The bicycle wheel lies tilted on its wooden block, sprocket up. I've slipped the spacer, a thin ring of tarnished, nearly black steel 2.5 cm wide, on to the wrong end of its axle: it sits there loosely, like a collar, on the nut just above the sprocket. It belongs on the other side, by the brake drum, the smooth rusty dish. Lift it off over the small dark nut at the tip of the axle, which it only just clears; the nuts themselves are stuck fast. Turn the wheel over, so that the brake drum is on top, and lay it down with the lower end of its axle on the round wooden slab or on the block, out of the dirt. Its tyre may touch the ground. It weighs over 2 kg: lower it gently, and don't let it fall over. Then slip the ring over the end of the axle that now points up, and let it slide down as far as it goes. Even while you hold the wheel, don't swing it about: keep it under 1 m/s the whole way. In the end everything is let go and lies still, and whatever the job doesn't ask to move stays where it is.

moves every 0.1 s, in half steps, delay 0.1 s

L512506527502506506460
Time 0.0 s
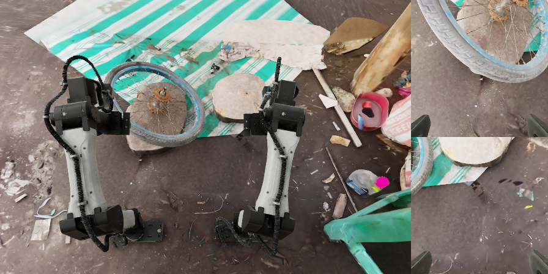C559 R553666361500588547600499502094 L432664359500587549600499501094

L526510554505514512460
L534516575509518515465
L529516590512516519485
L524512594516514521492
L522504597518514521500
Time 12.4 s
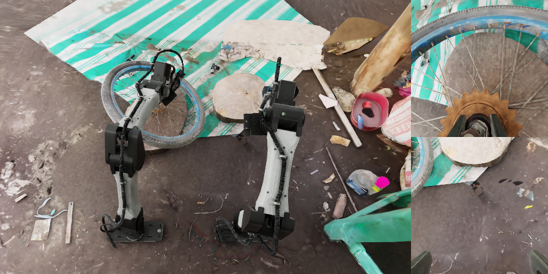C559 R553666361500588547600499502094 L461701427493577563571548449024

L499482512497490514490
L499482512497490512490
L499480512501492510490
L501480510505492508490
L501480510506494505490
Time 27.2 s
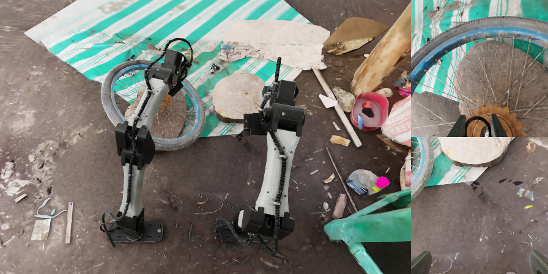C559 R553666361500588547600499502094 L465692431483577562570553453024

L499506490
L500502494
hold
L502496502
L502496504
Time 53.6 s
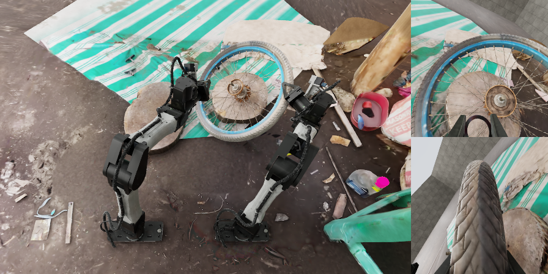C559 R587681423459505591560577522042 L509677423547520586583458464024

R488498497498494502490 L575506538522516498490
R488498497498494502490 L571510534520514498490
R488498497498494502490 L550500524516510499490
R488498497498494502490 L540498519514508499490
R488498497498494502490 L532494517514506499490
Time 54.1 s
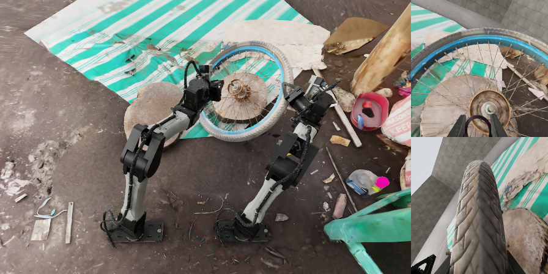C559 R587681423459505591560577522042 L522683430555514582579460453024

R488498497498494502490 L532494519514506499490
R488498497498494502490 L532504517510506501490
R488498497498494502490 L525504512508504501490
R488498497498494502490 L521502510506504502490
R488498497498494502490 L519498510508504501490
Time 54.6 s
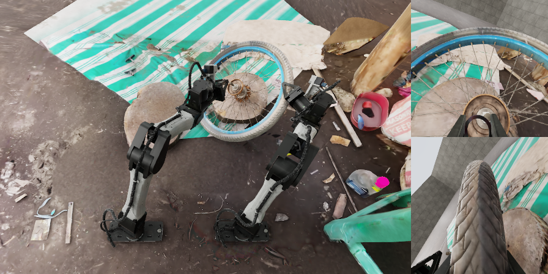C559 R587681423459505591560577522042 L527685432558511581577461450024

R488498497498494502490 L519498512508504501490
R488498497498494502490 L521502510506502502490
R488498497498494502490 L521506510506502502490
R488498497498494502490 L519504508506502502490
R488498497498494502490 L513500507
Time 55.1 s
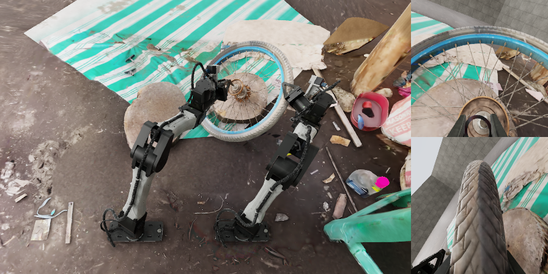C559 R587681423459505591560577522042 L530686434559509580577462448024

R488498497498494502490 L507498507
R488498497498494502490 L504494506
R488498497498494502490 L502494506
R488498497498494502490 L504496506
R488498497498494502490 L504496506
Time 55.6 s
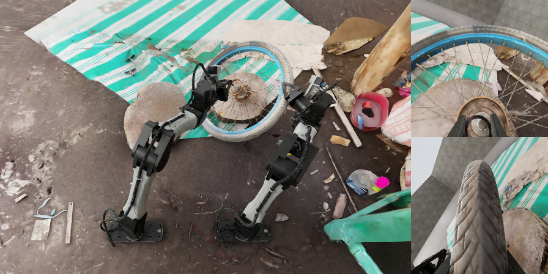C559 R587681423459505591560577522042 L530686434559508580576462447024

R488498497498494502490 L502498504
R488498497498494502490
R488498497498494502490
R490498497498494502490
R488498497498494502490
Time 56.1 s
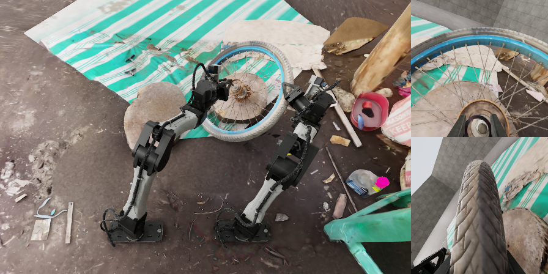C559 R587681423459505591560577522042 L531686434559507580576464447024

R488498497498494502490
R488498497498494502490
R488498497498494502490
R488498497498494502490 L504502502
R488498497498494502490 L508502501
R488498497498494502490 L512506501
R488498497498494502490 L512508501
R488498497498494502490 L510508501
R488498497498494502490 L504508504
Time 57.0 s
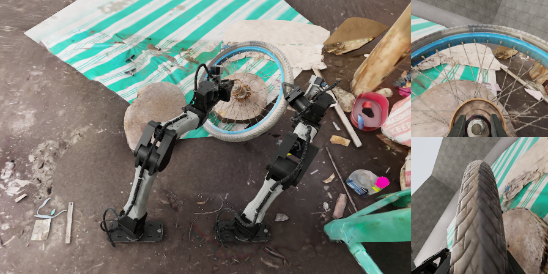C559 R587681423459505591560577522042 L533687434560508579576464446024

R490498497498494502490 L500504504
R488498497498494502490 L498500504
R488498497498494502490 L496498504
R488498497498494502490 L496496504
R488498497498494502490 L496496504
R488498497498494502490 L496498502
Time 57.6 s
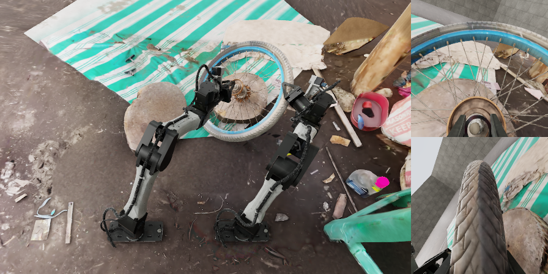C559 R587681423459505591560577522042 L534688434561508579576464445024

R488498497498494502490 L496498502
R488498497498494502490 L496500502
R488498497498494502490 L496500502
R488498497498494502490
R488498497498494502490
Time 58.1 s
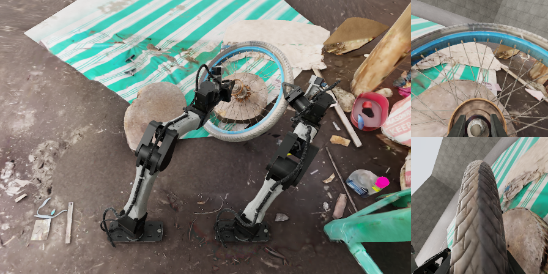C559 R587681423459505591559577522042 L534688434560507580576464446024

R488498497498494502490
R488498497498494502490
R488498497498494502490 L502504502
R488498497498494502490 L502506504
R488498497498494502490 L506512505
R488498497498494502490 L510516505
R488498497498494502490 L512518505
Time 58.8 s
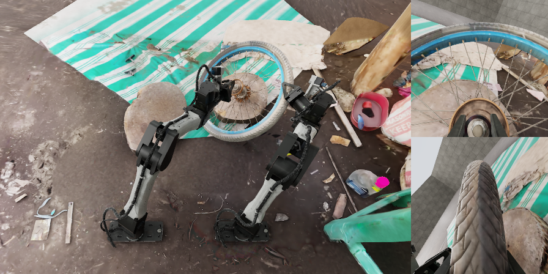C559 R587681423459505591559577522042 L534689435560508580576464446024

R488498497498494502490 L514518505
R488498497498494502490 L510512503
R488498497498494502490 L508508505
R490498497498494502490 L508506505
R490498497498494502490 L506504505
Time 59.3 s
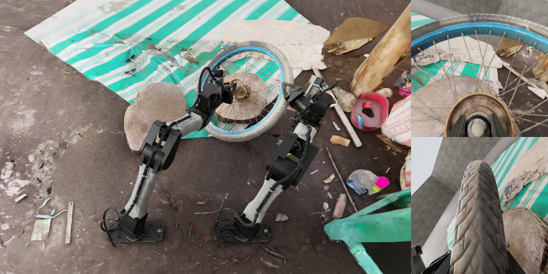C559 R587681423459505591559577522042 L536692436560508580576464446024

R488498497498494502490 L508508503
R488498497498494502490 L508510503
R488498497498494502490 L506508503
R488498497498494502490 L504504502
R488498497498494502490
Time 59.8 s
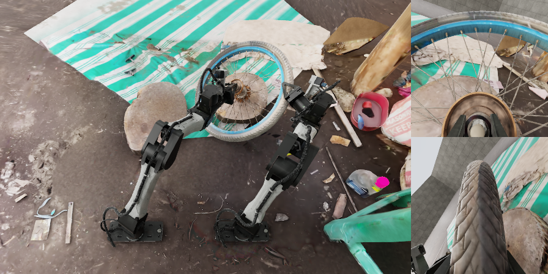C559 R587681423459505591559577522042 L537694436560508580576464446024

R488498497498494502490
R488498497498494502490
R490498497498494502490
R488498497498494502490
R488498497498494502490
R488498497498494502490
R490498497498494502490
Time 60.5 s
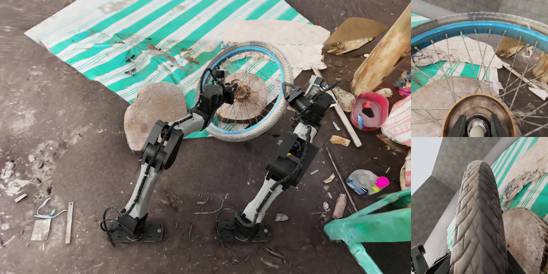C559 R587681423459505591559577522042 L537694437560507580576464446024

R488498497498494502490
R488498497498494502490
R488498497498494502490
R488498497498494502490
R488498497498494502490 L500500500498500500519
R488498497498494502490 L500500500498500500519
R490498497498494502490 L500500500500500500513
R488498497498494502490
R488498497498494502490 L500504500
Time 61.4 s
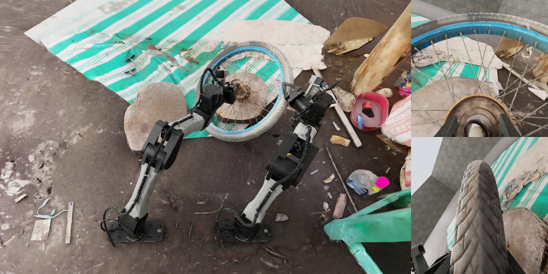C559 R587681423459505591559577522042 L538693437560507580576464446041

R488498497498494502490 L500504500
R488498497498494502490 L500504500
R488498497498494502490 L500504500
R488498497498494502490 L489500487
R488498497498494502490 L476496472
R488498497498494502514 L458480455
R488498497498494502509 L441450443
R488498497498494502508 L437424445
R498510494494498502518 L439402443506502496500
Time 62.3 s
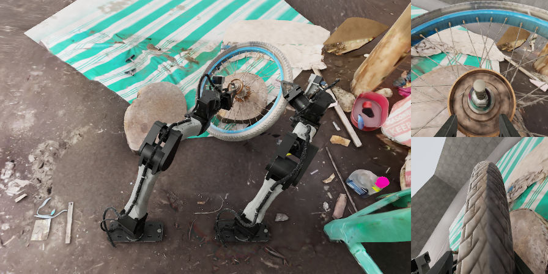C559 R585679423457503590559576526052 L534698431559512580577464448041

R509522491490502505518 L433392443507502493500
R521528492487506507511 L429396436508502495500
R523534492485508509500 L445414446506504496500
R521532492485508507524 L451424440506504496500
R520532494487508507524 L454434432502506498500
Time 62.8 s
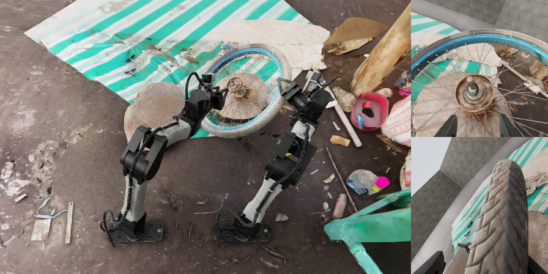C559 R582677423452501588559574531076 L524685422558509581578464448041

R522530496487510507513 L447440418
R520532498485510509500 L455438435
R518530501485510509500 L452436434
R516528501487508509500 L450448428
R512524501489508507500 L445458416494504502500
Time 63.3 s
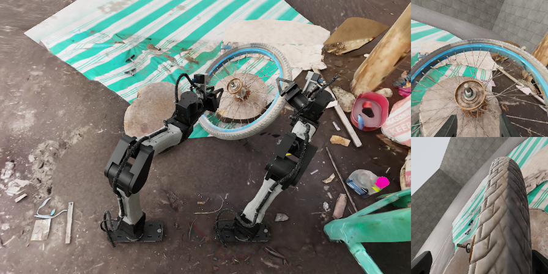C559 R582677423452503588558576530093 L517675412558505581577464447041

R510520501492506505500 L454464430496504502500
R517512483496504502500 L468472452
R523506462 L480494472496504502500
R531498439 L484514481492504505500
R538486423 L484514481492504505500
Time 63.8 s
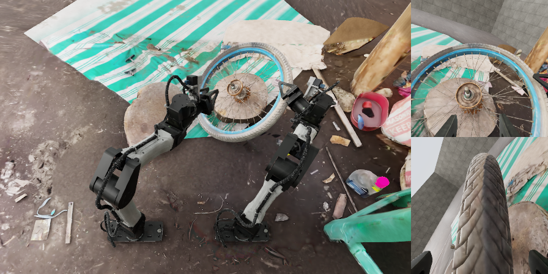C559 R586682419456506590557579522093 L513668405558504581577465446041

R525478436506494496500 L484512481492504503500
R507466435506490498500 L484510481492504503500
R495460434504486498500 L487504483494504502500
R490460429502486500500 L493490487
R492466447502488498500 L497486490
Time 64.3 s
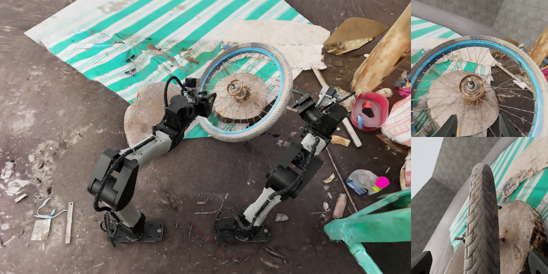C559 R593677407460506591558578521093 L511671403559508580577464447041

R486470457502488500500 L500496496
R479476468500486502500 L500504500
R479478470500488502500 L500506502
R484476471500488502500 L498504502
R484478475500490502500
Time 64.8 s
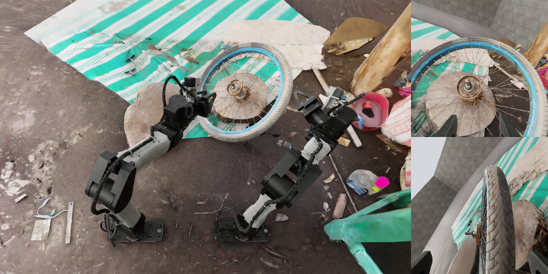C559 R593670399459505591559578522093 L511669402560508580576464446041

R484484479500490502500
R486486481500490502500
R486486481500490500500
R486486481500490500500
R487484483502490500500
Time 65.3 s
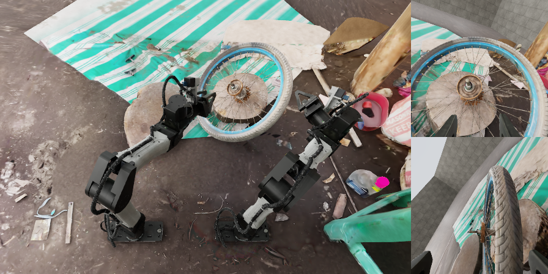C559 R593667397459505591559578522093 L511670402560508580576464446041

R487486487502490500500
R489490491502490500500
R489492493502490500500
R490492495502490500500
R492492495504490500500
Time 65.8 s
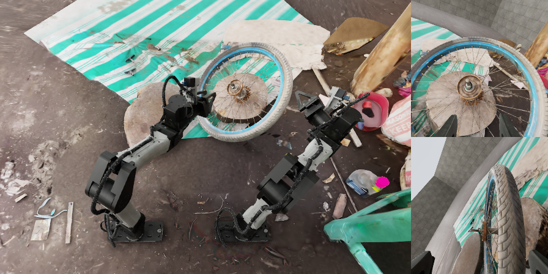C559 R592666395459506591558578521093 L511670402560508580576464446041

R492492495504490500500
R494492495504492500500
R496492498504494498500
R498492500
R500494502
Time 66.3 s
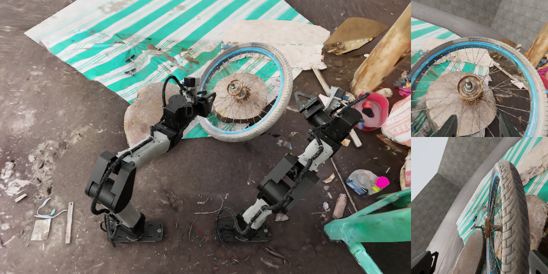C559 R591666394455505589557579524093 L511670402560508580576464446041

R502494504
R504496504
R504498504
R504498504
R502500504
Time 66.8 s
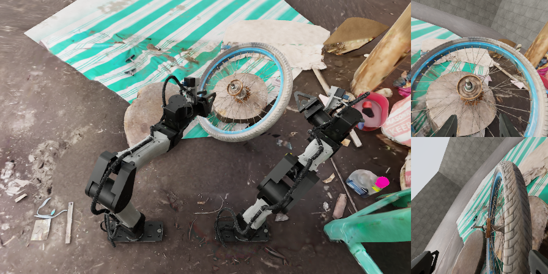C559 R590665394455504589558577526093 L511670402560508580576464446041

R502502502
R502506502
R502506502
R502506502
R502504502
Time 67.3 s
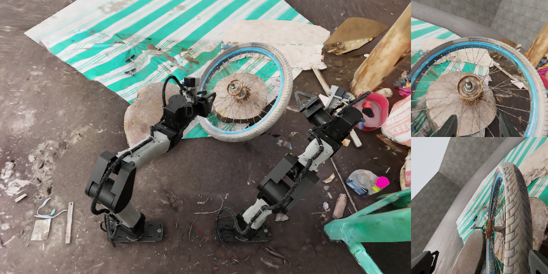C559 R591664394455504589558577526093 L511670402560508580576464446041

R502506502
R502506502
R502504502
R502504502
R502504502
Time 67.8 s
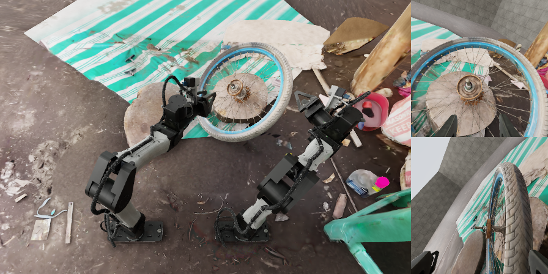C559 R591664394455504589558577526093 L511670402560508580576464446041

R502504502
R502504502
R502504502
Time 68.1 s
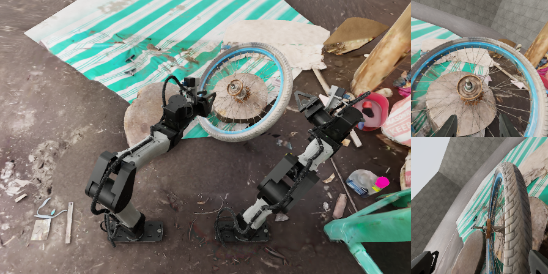C559 R591665394455504589558577526093 L511670402560508580576464446041

done
